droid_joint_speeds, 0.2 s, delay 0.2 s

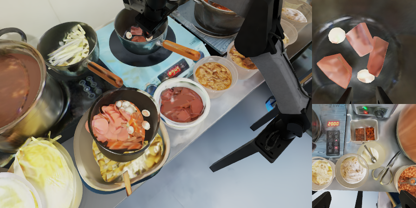R joints -13 75 98 -85 -6 -12, 267 -270 314, 46 2 -89, 1 -100 -1, 92. L joints 15 140 141 -75 7 0, 522 345 124, 29 -5 -96, 21 -97 11, 32. Camera 111 665 591, 34 -29 -89, -64 -76 0

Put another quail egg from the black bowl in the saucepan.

[0.00, 0.00, 0.00, 0.00, 0.00, 0.00, 0.00, 0.08, -0.70, -0.63, 0.37, 0.01, 0.01, 0.64]
